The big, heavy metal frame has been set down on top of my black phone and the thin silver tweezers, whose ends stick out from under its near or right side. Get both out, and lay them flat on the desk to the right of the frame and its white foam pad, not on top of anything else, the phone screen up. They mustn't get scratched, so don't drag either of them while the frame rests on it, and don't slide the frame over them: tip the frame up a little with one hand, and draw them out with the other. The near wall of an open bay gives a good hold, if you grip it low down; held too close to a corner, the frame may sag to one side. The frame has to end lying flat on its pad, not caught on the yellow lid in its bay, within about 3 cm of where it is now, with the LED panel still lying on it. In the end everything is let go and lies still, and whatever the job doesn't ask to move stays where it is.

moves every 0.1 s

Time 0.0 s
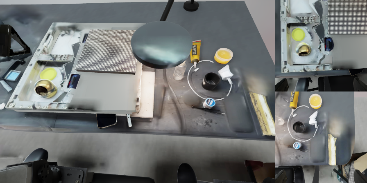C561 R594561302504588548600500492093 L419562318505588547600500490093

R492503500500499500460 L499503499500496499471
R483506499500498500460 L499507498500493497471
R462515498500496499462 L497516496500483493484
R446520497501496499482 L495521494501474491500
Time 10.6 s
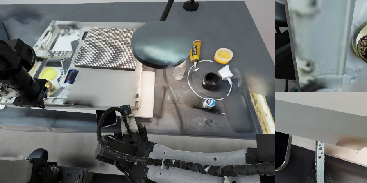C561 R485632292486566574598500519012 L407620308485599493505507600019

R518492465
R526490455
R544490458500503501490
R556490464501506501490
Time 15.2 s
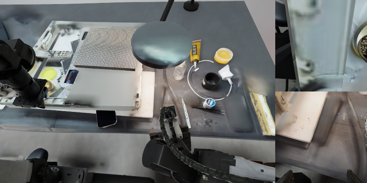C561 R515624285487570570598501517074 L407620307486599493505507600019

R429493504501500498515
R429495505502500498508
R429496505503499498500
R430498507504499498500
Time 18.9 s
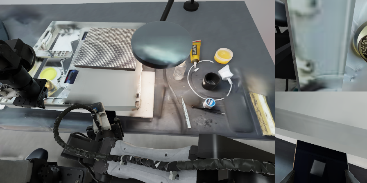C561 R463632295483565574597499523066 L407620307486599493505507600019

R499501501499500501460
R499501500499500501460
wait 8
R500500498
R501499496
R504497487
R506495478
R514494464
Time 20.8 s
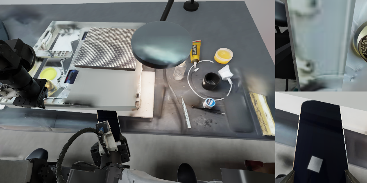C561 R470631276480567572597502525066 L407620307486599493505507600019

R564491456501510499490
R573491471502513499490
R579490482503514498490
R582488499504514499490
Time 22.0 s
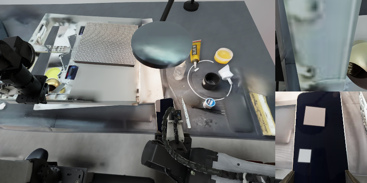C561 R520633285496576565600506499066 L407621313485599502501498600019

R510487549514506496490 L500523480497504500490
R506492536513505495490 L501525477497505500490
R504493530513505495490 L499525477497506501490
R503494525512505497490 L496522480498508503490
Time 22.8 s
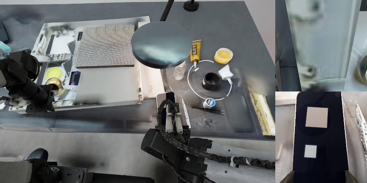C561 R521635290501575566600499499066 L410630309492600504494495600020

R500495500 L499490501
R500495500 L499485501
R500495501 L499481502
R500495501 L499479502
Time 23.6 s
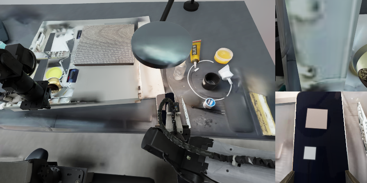C561 R521635289500577564600500499066 L409624309491600501495498600020

R501495501 L501473503503501499490
R501495502503501499490 L502473505504501499490
R501496503503501499490 L502472505504501498490
R502496504503501499490 L502477505505501498490
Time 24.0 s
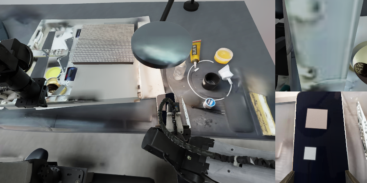C561 R521634289501577564600500499066 L408619309490599500495500600020

R501496504503501500490 L502481505505501498490
R501496503503501500490 L502485505505501498490
R500497503 L502486505505501498490
R500499502 L502487506505501498490
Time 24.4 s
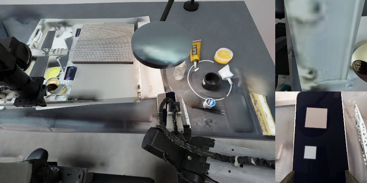C561 R521634290501576565600500499066 L409618309490599500495499600020

L502487506505501498490
L502488506505501498490
L502489506504501498490
L502490506504501498490
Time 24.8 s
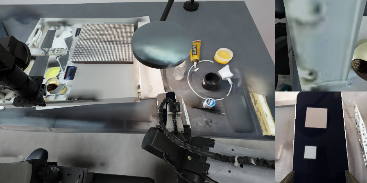C561 R521634290501576565600500499066 L409617309490599500495499600020

L502490506504500498490
L502491506504500498490
L502492506504500498490
L502493506504500498490
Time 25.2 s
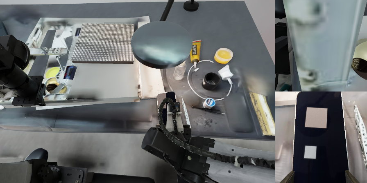C561 R521634290501576565600499499066 L409617309490599500495499600020

L501493506504500498490
L501493506504500498490
L501494506504500499490
L501496505504501499490
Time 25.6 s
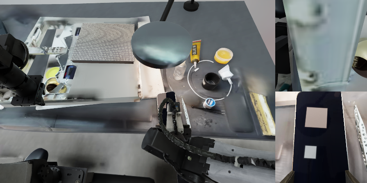C561 R521634290501576566600499499066 L409615309490600501495498600020

L501497505503501499490
L501498505503501499490
L501499505
L501499505
R499496500 L501499505
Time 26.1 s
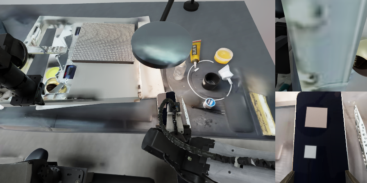C561 R521634290501575566600500499066 L409615309491600502495497600020

R499493499 L501500505
R499484498 L501500505
R500475497 L501500505
R510467500500502500490 L501500505
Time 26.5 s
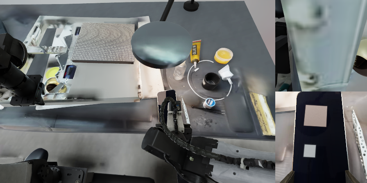C561 R521629291500573568600502498066 L409615309491600502495497600020

R520465501498502499490 L501500505
R542470503495504496490 L501500504
R559475506494505494490 L501500504
R568480508493505493490 L501500504
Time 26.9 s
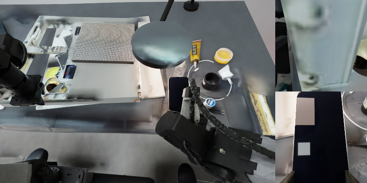C561 R531615297503569572599508489066 L409615309491600503495497600020

R570488505491503492490 L501500504
R566496506489502492490 L501500504
R561500508488500494490 L501500504
R556504511488499496490 L500500504
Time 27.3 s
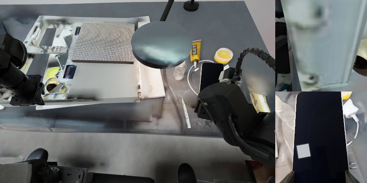C561 R556608305517568571596503473066 L409615309491600503495497600020

R552506514488498498490 L500500504
R547508517489496500490 L501500504
R542507522491494502490 L500500504
R539506528494493504490 L501500504
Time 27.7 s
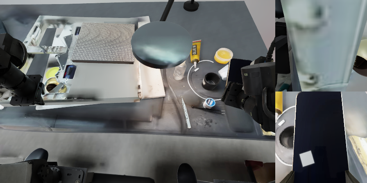C561 R579610310529573562592496461066 L409615309491600503495497600020

R536503534497491505490 L501500504
R535500539500490506490 L501500503
R535499543502489506490 L501500503
R535503545504486506490 L500500503
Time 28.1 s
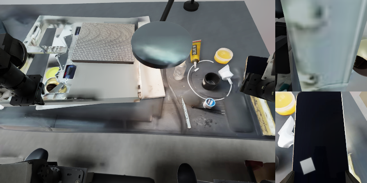C561 R597613317533576557590494457066 L409615309491600503495497600020

R534507546505485505490 L500500503
R530514546505482505490 L500500503
R526519547505480504490 L501500503
R515522543505480505490 L501500503
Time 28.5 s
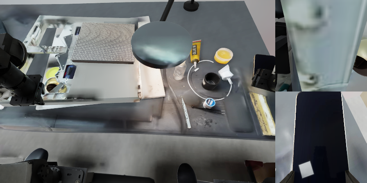C561 R614622327531577555591493459066 L409615309491600503495497600020

R507523538505480505490 L500500503
R494518529504483506490 L500500502
R488513523503485507490 L500500503
R484507519503488508490 L500500503
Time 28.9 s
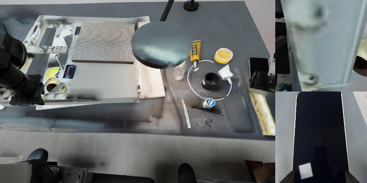C561 R619632332526579555594491467066 L409615309491600503495497600020

R485504517503490508490 L500500502
R485501514504491508490 L500500502
R484499512503491508490 L501500502
R484499510503491508490 L500500502
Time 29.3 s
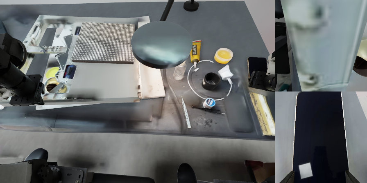C561 R620633334526579556594491468066 L409615309491600503495497600020

R484499510503491508490 L500500502
R484499510503491508490
R484499510503491508490 L501500502
R485498508503492508490 L501500502
R486499506502494507490
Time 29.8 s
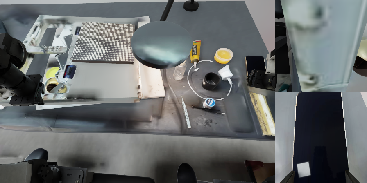C561 R618633336522579558596494472066 L409615309491600503495497600020

R489500503501495506490
R491501501501497505490
R494501500500498504490
R496501499
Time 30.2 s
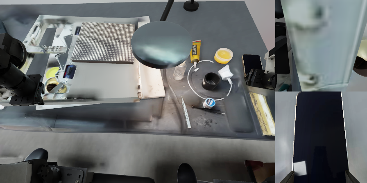C561 R616633336516579559597499475066 L409615309491600503495496600020

R498501499
hold
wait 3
R501500500 L502500502
R501501500 L503500501500499500490
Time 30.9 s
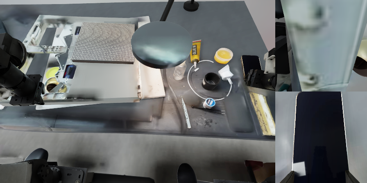C561 R615633336515579559597500476066 L409615309491600503495496600021

R501502500500500499524 L508500501500498500490
R501502500500500499524 L512500501500497500490
R501502500500500499521 L516500501500496500490
R500505497 L518500501500496500490
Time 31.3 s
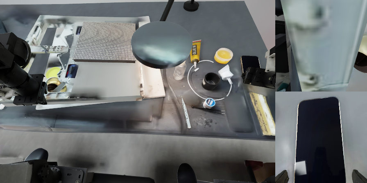C561 R616632338516577561597499476089 L412615309491600503494497600021

R499508494 L517500500500496500490
R498508494497500501500 L516500500501496500490
R498503491497501501500 L516500500501497501490
R497498489497501501500 L515500500501497501490
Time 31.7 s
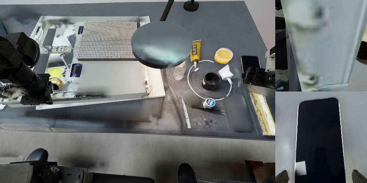C561 R616632338516578561597499476089 L417615309491600502490497599021

R491488483497498501500 L512500500501497501490
R485477479498496500500 L508500501
R469470476501489499460 L503500501
R455471475502482499460
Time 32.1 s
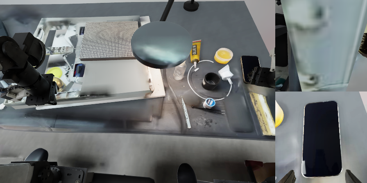C561 R613624333515576563598498479060 L420615309493600501488498599021

R439479474502476499460 L498500503502500503490
R431483476503472499460 L498500503502500503490
R428486478505470498460 L498500503502500503490
R429487480507469497479 L497500503502500503490
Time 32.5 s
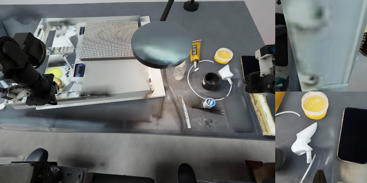C561 R593617327499572569600496505000 L420615309493600501488498599021

R428489482510468495500 L497500503502500503490
R428490485513467494500 L497500503502501503490
R429493489517467494500 L497500503502501503490
R430495492520467493500 L496500503502501503490
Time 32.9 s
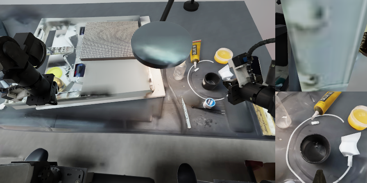C561 R570616322479565573592489537000 L420615309493600501488498599021

R432501495520469493500 L496500503502501503490
R432503497521470494500 L496500503502501503490
R435509503516473496500 L496500503502501503490
R438516505510476498500 L496500503502501503490
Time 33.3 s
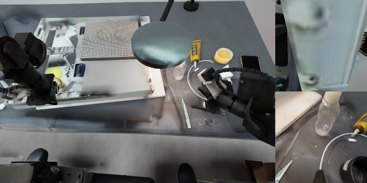C561 R551621320462558572578479559000 L420615309493600501488498599021

R442518512503481500500 L496500503502500503490
R444516517499485501500 L497500503
R450505523500489504500 L497500503
R455502521499492506500 L498501502
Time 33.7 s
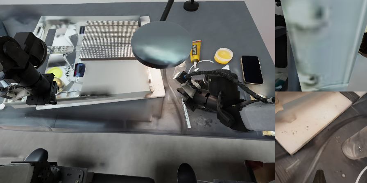C561 R532630325450561562565480573000 L420615309491600502488497599021

R466500515499495506500 L498501502
R472500510498497506500 L498501502
R482498504499498505500 L499501502
R489498501499499504500 L499501502
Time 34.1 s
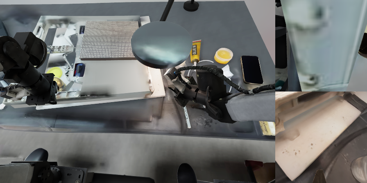C561 R526631329446559560564483575000 L420614309490599503489496599021

R494498499499499503500 L499501501
R494498499499499503500 L499501501
R494498499
R494498499
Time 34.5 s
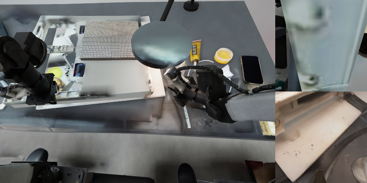C561 R525631329446559559564484575000 L420614309490599503489496599021

R495498499
R496498499
R498499499
hold
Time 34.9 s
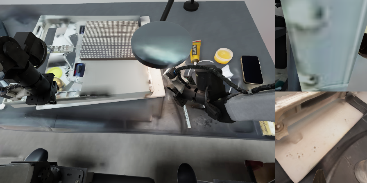C561 R524630329444558559564485576000 L420614309490599503489496599021

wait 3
L500503502
L500505504
L500510506
L500515509500501500490
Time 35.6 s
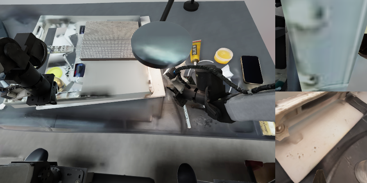C561 R524630329444558559564485576000 L420615309490599503489496599021

L500520509
L499524510
L499527509
L499529508
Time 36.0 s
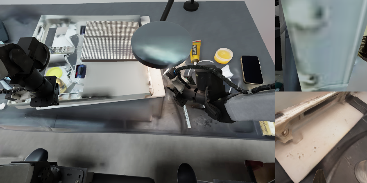C561 R524630329444558559564485576000 L420619310490599505489494599020

L498530507
L498529506
L498527506
L497526507
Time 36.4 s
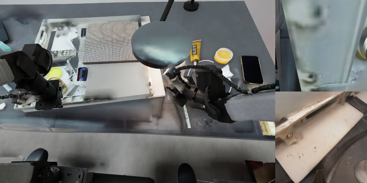C561 R524630329444558559564485576000 L420625310494600504487495599020

L496525507499502503490
L495524507499502504490
L494521507499502504490
L493518508499502505490
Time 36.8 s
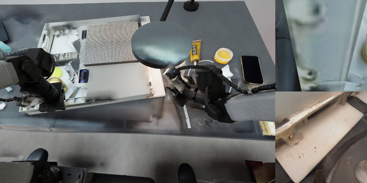C561 R524630329444558559564485576000 L421629309496600503486496599019

L493515508500502506490
L492513508500502506490
L492512508500502506490
L492511508500502506490
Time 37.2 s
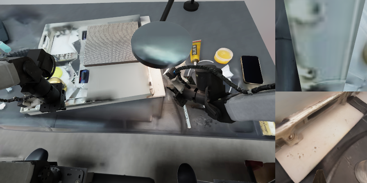C561 R524630329444558559564485576000 L421629309496600503486496599019

L492511507500502506490
L492511507500502506490
L492511507500502506490
L492511507500502506490
L492511507500502506490
L492510507499502506490
L492510507499502506490
L492510507500502506490
L492508507500502506490
L492507507500502506490
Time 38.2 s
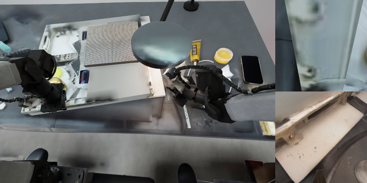C561 R524630329444558559564485576000 L421630309496600503486497599019

L493507507500502505490
L493507507500502505490
L492507507500502505490
L492507507500502505490
L493507507500502505490
L493507507500502505490
L493507507500502505490
L493507507500502505490
L493507507500502505490
L493506507500502505540
L493505506500502505540
R500501500 L494503503499503505535
R500501501 L496507487492503505505
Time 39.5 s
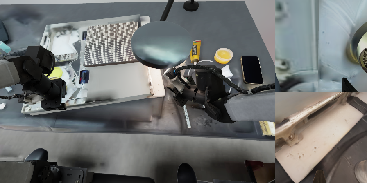C561 R524630329444558559564485576000 L420629315495599511485489598061

R499502504 L497503485491504505500
R498503507 L498500484491504504500
R496505511 L500485484490504504500
R494505515 L502473484489504504500
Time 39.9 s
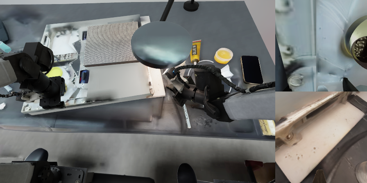C561 R524631330444559558564486576000 L422622318494598517485482597063

R494505516 L502461481489506504500
R494504516 L500467459480508505500
R495503512 L495504424463510507500
R496502509 L493529411453511508500
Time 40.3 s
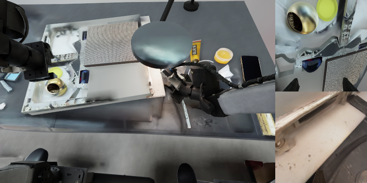C561 R522633333444559558564486576000 L424594331495589544487455589063

R496500505 L492545414452511508500
R494500503 L492550420453509507500
R492500501 L493552425456508507500
R491500499 L493552429457507506500
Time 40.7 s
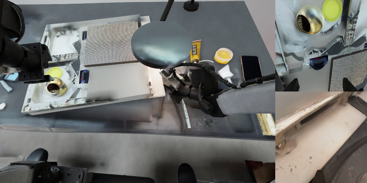C561 R521633333445559559564484576000 L424593327495591540491459591063

R490501496 L493551431458507506500
R488502493 L493551431458506506500
R486503489 L493549434460505506500
R484503486499497502500 L494544437463503505500
